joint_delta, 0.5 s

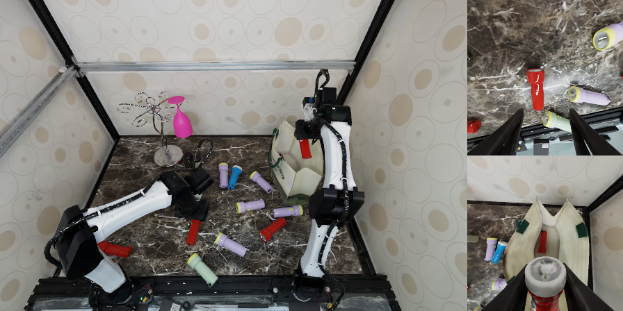R joints -7 116 136 -76 -8 -8, 477 -337 293, 56 7 -83, 8 -100 -3, 47. L joints -49 94 77 -64 1 -35, 220 65 126, 9 -11 -99, -22 -97 8, 68. Camera -120 -59 878, 64 -2 -77, -1 -100 1

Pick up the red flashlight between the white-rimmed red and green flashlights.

R499484485519509491485 L498520491468479487499
